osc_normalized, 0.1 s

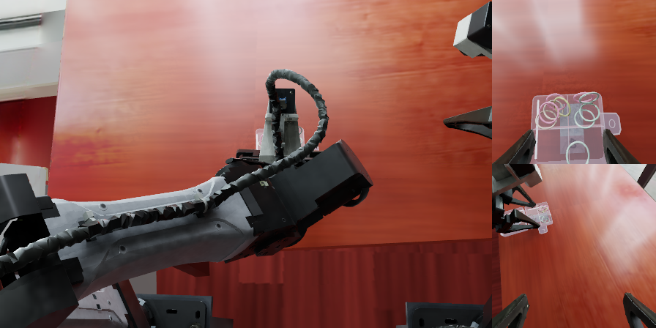R 279 -182 147, 20 73 -65, 96 -26 -1, 93. L 227 36 45, 63 6 -77, 0 -100 -8, 67. Camera 3 -15 724, 30 14 -94, 4 -99 -13

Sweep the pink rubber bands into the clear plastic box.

[0.000, 0.000, 0.000, 0.000, 0.000, 0.000, -1.00, 0.009, -0.168, -0.001, 0.000, -0.001, -0.017, -0.35]
